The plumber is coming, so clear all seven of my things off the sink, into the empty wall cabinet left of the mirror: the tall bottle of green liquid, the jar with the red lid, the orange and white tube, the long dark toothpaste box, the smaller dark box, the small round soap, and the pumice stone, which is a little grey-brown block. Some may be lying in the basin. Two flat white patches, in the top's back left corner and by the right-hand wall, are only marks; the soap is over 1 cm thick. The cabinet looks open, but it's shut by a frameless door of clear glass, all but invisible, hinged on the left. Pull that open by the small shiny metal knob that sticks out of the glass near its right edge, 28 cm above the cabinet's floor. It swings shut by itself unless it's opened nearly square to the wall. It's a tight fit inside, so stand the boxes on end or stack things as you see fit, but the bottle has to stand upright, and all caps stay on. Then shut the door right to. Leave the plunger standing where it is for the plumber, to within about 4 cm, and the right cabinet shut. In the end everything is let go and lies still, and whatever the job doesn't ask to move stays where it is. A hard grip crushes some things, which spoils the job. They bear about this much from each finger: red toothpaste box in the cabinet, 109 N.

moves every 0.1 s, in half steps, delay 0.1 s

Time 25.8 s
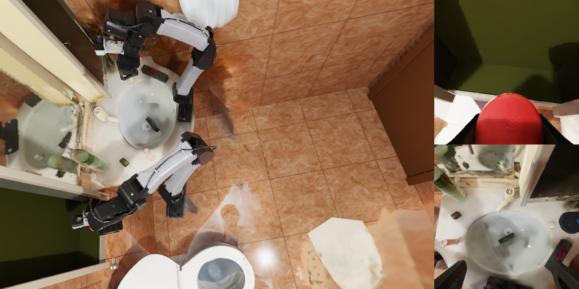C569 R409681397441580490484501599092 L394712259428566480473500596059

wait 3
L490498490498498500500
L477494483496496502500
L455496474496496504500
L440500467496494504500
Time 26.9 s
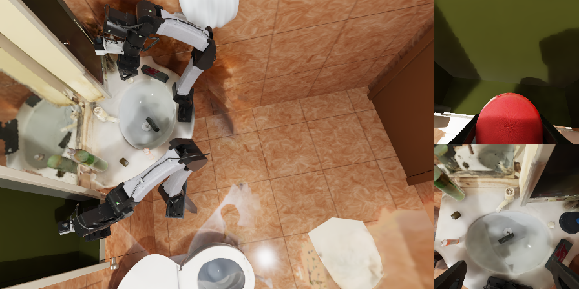C569 R409681397441580490484501599092 L383714255427566481475500597059

L455526476498492502500
L465532482498492500500
L477538489500492498500
L488550493502494496500
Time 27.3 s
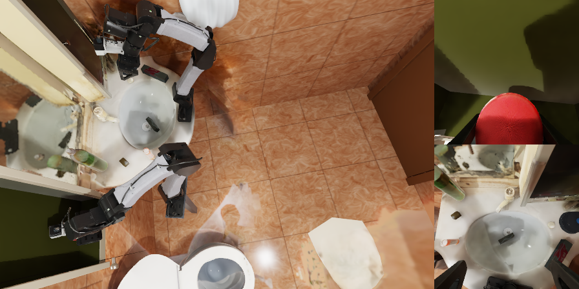C569 R409681397441580490484501599092 L376716252425564480475501597059

L498560498506494492500
L504564500508494490500
L506552500506492490500
L506544502506492490500
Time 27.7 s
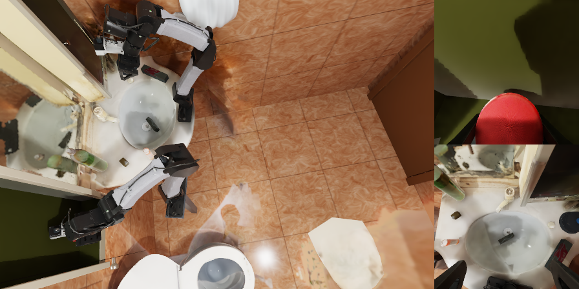C569 R409681397441580490484501599092 L374719251425563480475501597059

L506538502506492492500
L508540502506494492500
L508540502506494490500
L508540502506494490500
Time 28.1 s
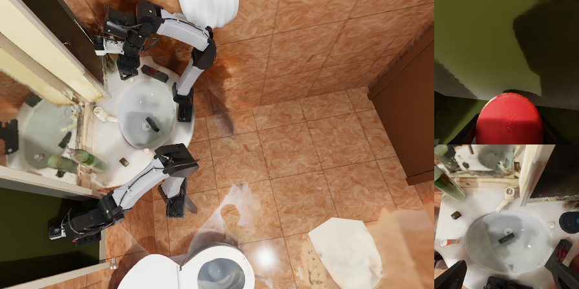C569 R409681397441580490484501599092 L374720251425563480475501597059

L508534504504494490500
L506524502504496494500
L504510500
L502504498
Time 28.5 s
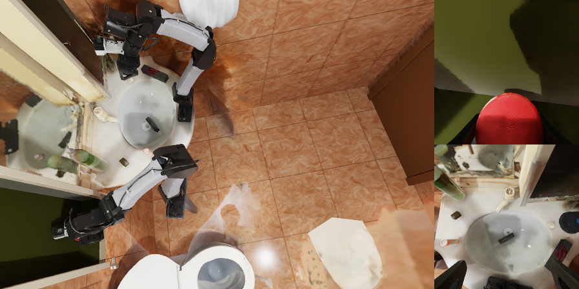C569 R409681397441580490484501599092 L375724252428566480473500596059

hold
hold
L500500500500500500514
L500500500500500500511
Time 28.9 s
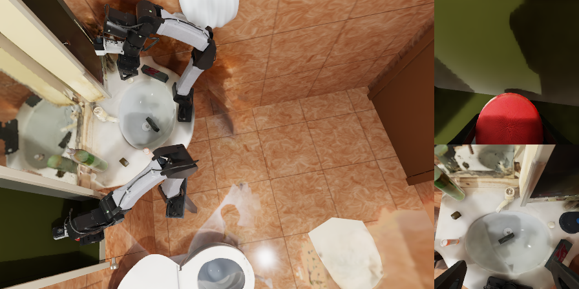C569 R409681397441580490484501599092 L375724252428567480473500596060

L500500500500500500507
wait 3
L521504511502502496500
L541506522506504492500
L571502529505502488500
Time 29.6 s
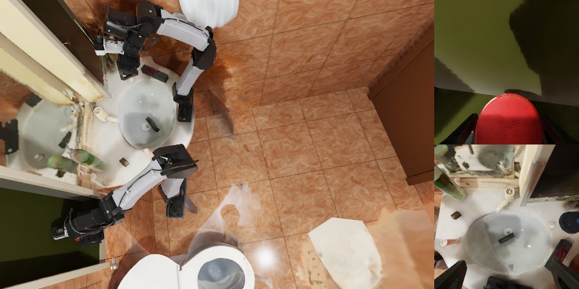C569 R409681397441580490484501599092 L375724252428567480473500596069

L598496533505498486500
L613502555509500476500
L620516576514504463500
L627522600516510453500
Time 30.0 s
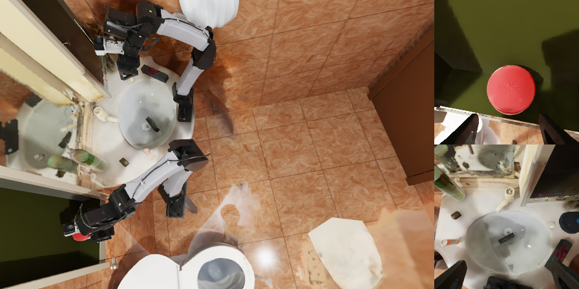C569 R409681397441580490484501599092 L388720257431569478470500595069

L634514612516512451500
L626494618512518455500
L620486616510520459500
L602496613514526459500
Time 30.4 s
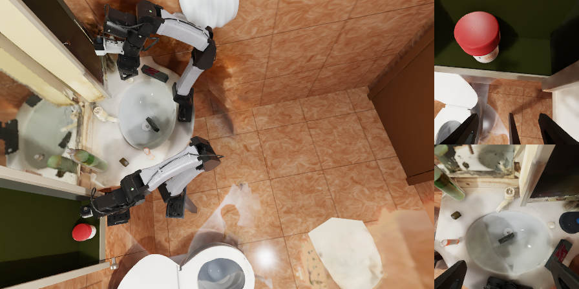C569 R409681397441580490484501599092 L401720271441580487478500597069

L590506612516530455500
L564512617518536455494
L542516624518540453494
L523528635516544449488
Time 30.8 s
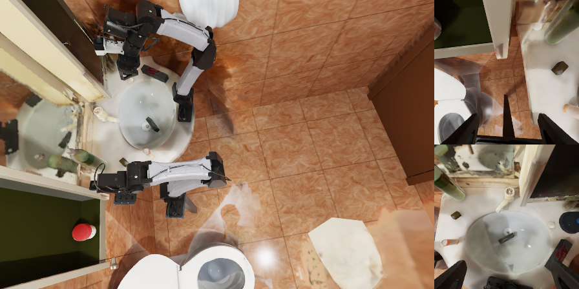C569 R409681397441580490484501599092 L410720295457590508506494600065

L507534640509544447489
L503538644504542452488
L497538648502538458493
L495538646502534468495
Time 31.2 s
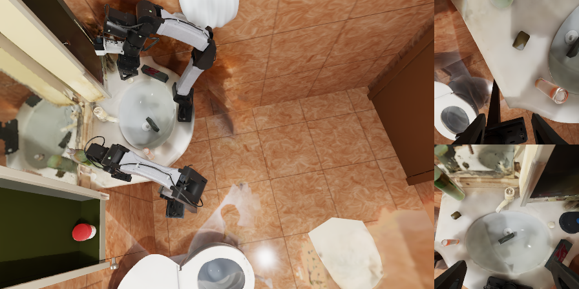C569 R409681397441580490484501599092 L410729315486598516529489595052

L497534646503532474500
L501534640503528478500
L505536636503526480500
L507542634503524482500
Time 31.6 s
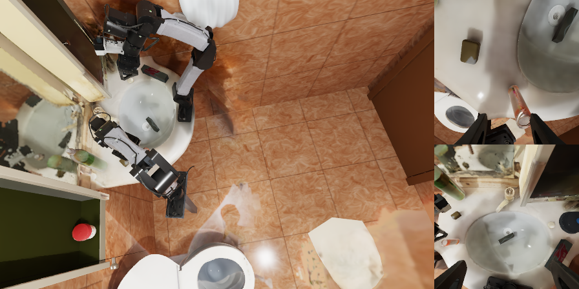C569 R409681397441580490484501599092 L408739340505599513548486587050

L511548638503526480500
L515558639501528480500
L517566639501528480500
L520566625501526482500
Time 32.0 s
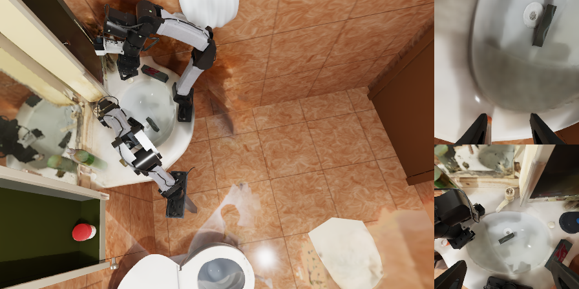C569 R409681397441580490484501599092 L408751362514599510559484579050

L517564611501524482500
L515564601503524484500
L513566597503524484500
L508574588503526482500
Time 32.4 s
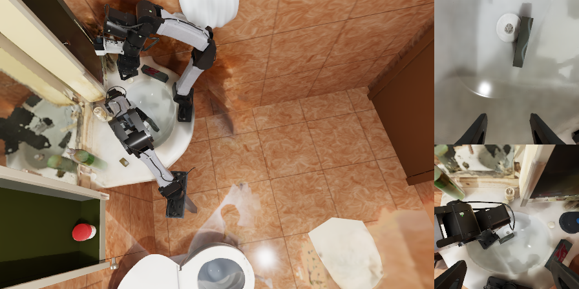C569 R409681397441580490484501599092 L408762378519598509565481573050

L506580580503526482500
L499574560503522482500
L498566546503520484500
L501546530503514486500
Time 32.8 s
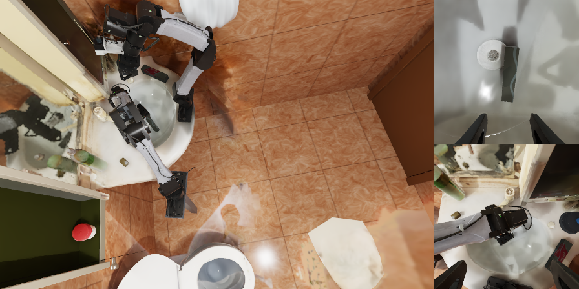C569 R409681397441580490484501599092 L405777391524597509570476567050

L501532518501512486500
L506514506499508488500
L512504499497508488500
L518500491497506488500
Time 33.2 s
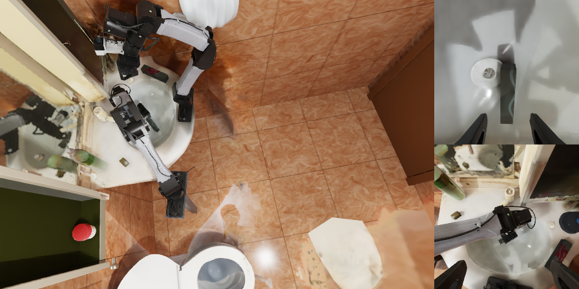C569 R409681397441580490484501599092 L403782396525596511573474564050

L518500491495506488500
L517500489495506488500
L517500489495506488500
L517502487493504488500
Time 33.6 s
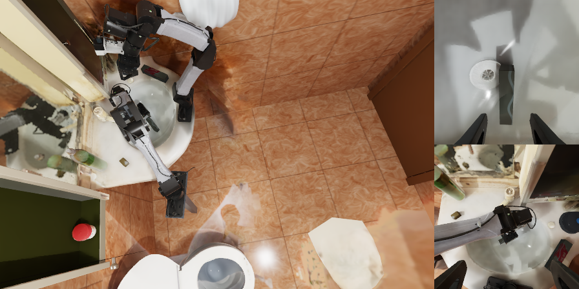C569 R409681397441580490484501599092 L403782396525596512573473562050

L517502483494502490500
L513502483494500492500
L509500486494500494500
L506500490
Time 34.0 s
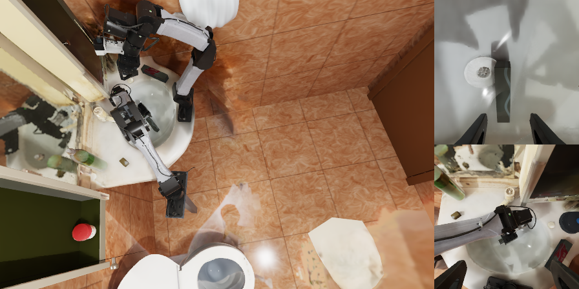C569 R409681397441580490484501599092 L405782396529595510573471562050

L502502492
hold
L496500500
L496500502
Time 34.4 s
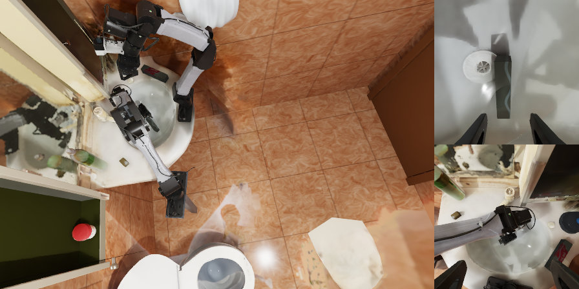C569 R409681397441580490484501599092 L406782395531595508573471562050

L496500502
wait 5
L496516508504500504500
L495534516508500508500
L501554516506500508500
L508570510504500508500
L514574501
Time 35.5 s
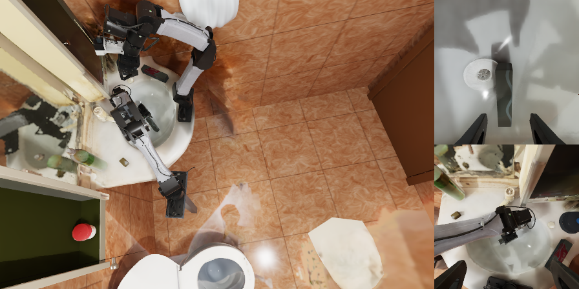C569 R409681397441580490484501599092 L405785396529595510573471561050

L514570497
L514554501500500506500
L516544503
L514532503500500506495
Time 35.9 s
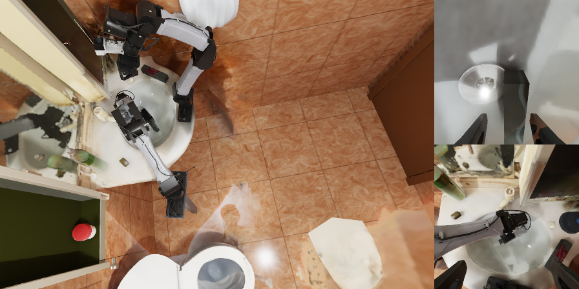C569 R409681397441580490484501599092 L406794394530595510573471562050

L512524501500500504495
L508518502498500504490
L508516502498500504490
L508514502498500504490
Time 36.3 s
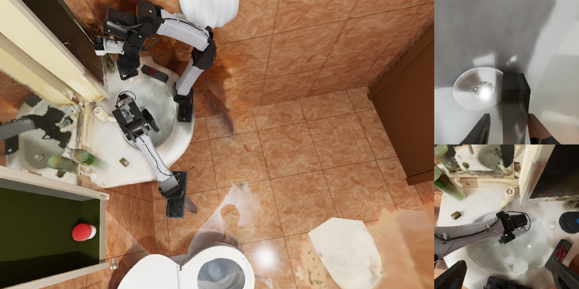C569 R409681397441580490484501599092 L407796394530595510573471561041

L506512502500500504490
L506510502500500504490
L504508500498500504490
L500504500498498504490
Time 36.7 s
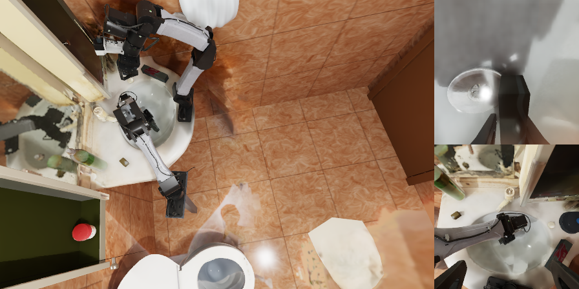C569 R409681397441580490484501599092 L408797395529595510574471561027

L498502498500498502490
L496502498500500502490
L498500498500500500490
L498500498500500500491
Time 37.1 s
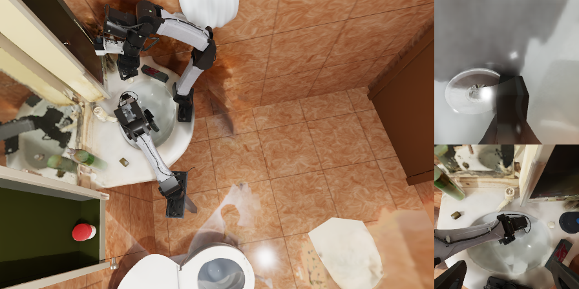C569 R409681397441580490484501599092 L408797395528595509574472561019

L498500498500500500495
L498500498500500500495
L496484500502500502495
L494468500502500502505
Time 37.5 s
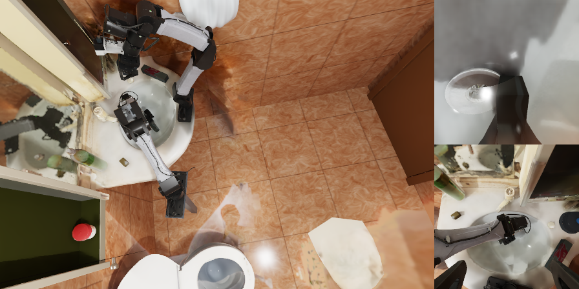C569 R409681397441580490484501599092 L408797395528595509574472561018

L495440486504500506500
L495410474506500510500
L496380460509500512500
L487360471517502515500
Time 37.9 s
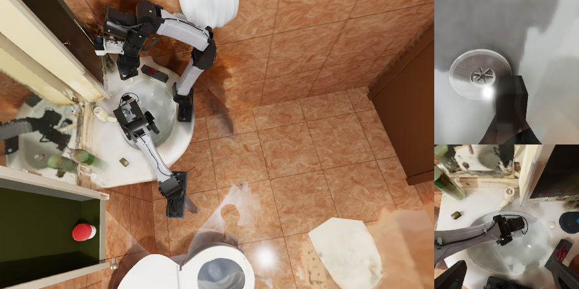C569 R409681397441580490484501599092 L410794390527596507574475562018

L477352471523502519500
L470356463525500519500
L466366452525500521500
L463374446525502521500
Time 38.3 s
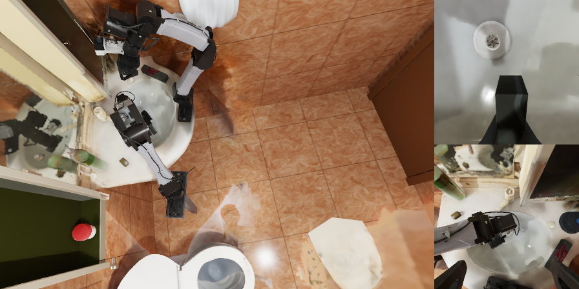C569 R409681397441580490484501599092 L410776382521597513575475562019

L461372434529502523500
L458370424531502525500
L458366410533498528500
L457364402536496530500
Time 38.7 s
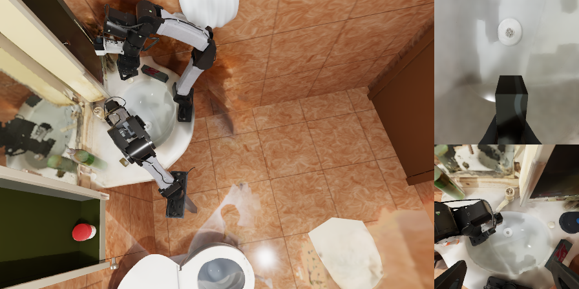C569 R409681397441580490484501599092 L405761368512596524574476562019

L465376400536496530500
L469386403536496530500
L481396407536498530500
L491398406536500530500
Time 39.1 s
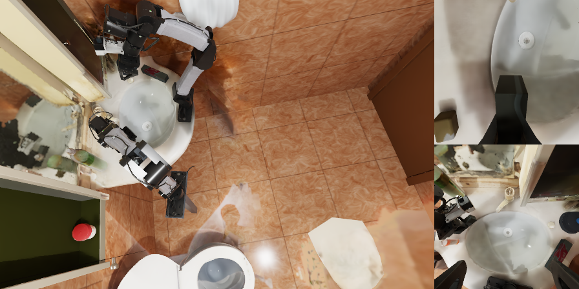C569 R409681397441580490484501599092 L399745349494593537572478566019

L501394400538496538500
L507390394542494544500
L517390389543488554500
L521388391541484560500
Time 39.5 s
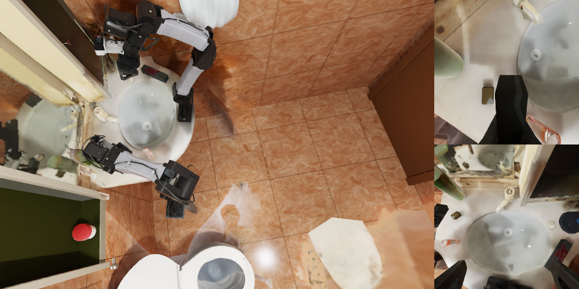C569 R409681397441580490484501599092 L395731329470582549566480572019

L525392403537480566500
L528394415533478570500
L527398429528476575500
L523394435522474577500
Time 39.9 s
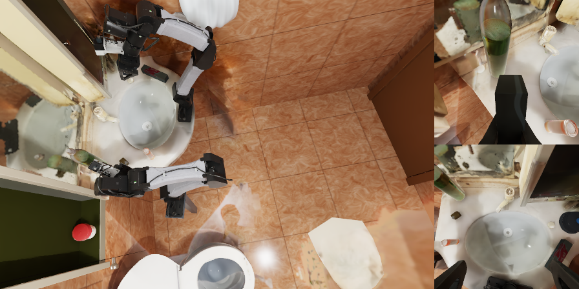C569 R409681397441580490484501599092 L397718306434558547550487586019

L513394433510474580500
L504388426500472582500
L494406426492476572500
L488416428487480563500
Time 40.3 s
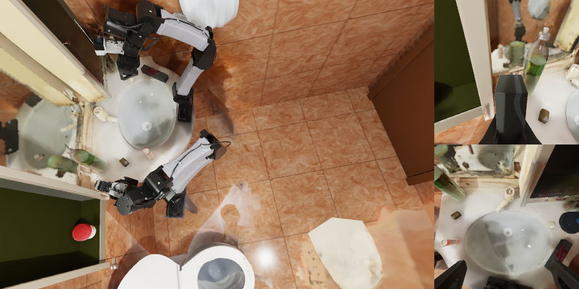C569 R409681397441580490484501599092 L398710288408530526524492597019

L481428443485490553500
L476434451482496547500
L470448465484500539500
L469458473486502533500
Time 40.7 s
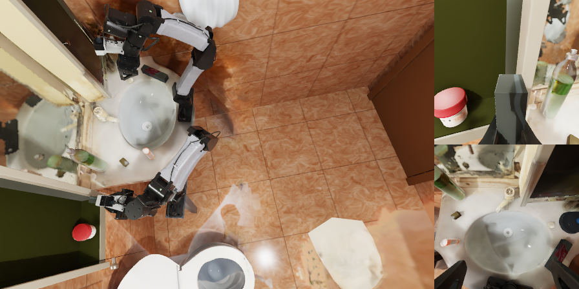C569 R409681397441580490484501599092 L395709277402513514514494599019

L471462487485504529500
L474466493485502525500
L480470501487502521500
L486472503489502517500
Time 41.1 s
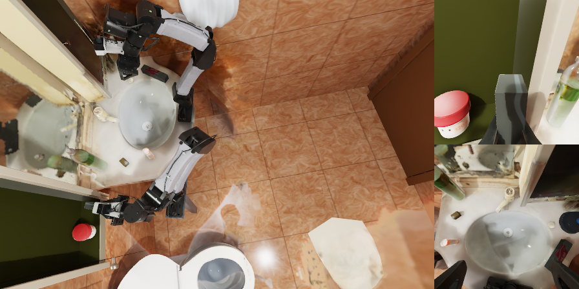C569 R409681397441580490484501599092 L390712274402507516515491598019

L492466502487500515500
L496464502487500515500
L500462502487500515500
L500464502487500513500
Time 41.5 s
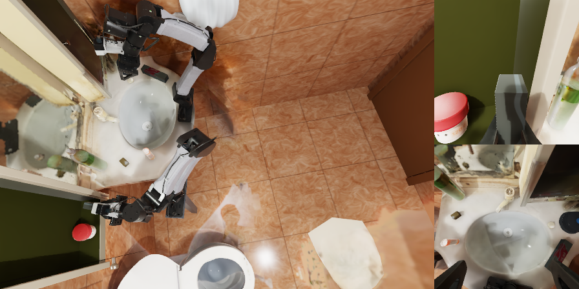C569 R409681397441580490484501599092 L388712274401505516516491598019

L500466502489500511500
L500468502489500511500
L500470502489500511500
L500474502490502508500
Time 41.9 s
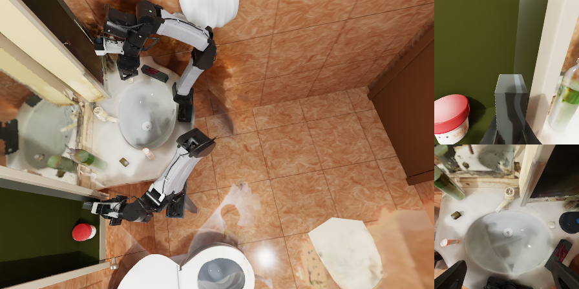C569 R409681397441580490484501599092 L388711274401504516516493598019

L500480502494500506500
L500486502
L500490500
L500492500
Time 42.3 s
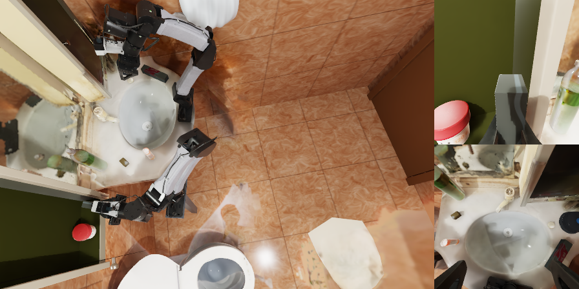C569 R409681397441580490484501599092 L388710274401502516516496599019

L500494498
L500496498
L500496498
L500496498
L500496498
hold
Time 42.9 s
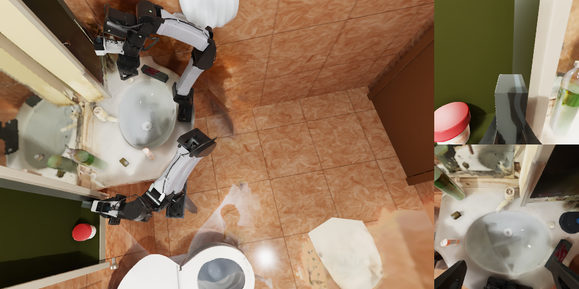C569 R409681397441580490484501599092 L388709274401501516516496599019

hold
hold
hold
L494498496498498500500
L488496493496496502500
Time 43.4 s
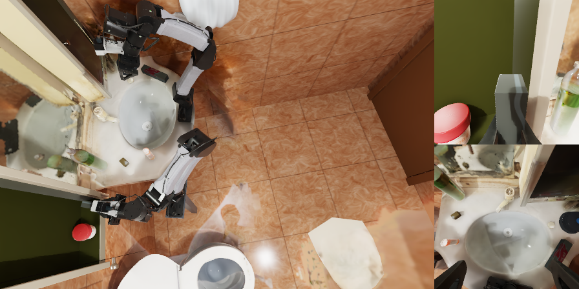C569 R409681397441580490484501599092 L388708274401501516516497599019

L478492491496494504500
L470490491492494506500
L458488494492494508500
L450484494491494512500
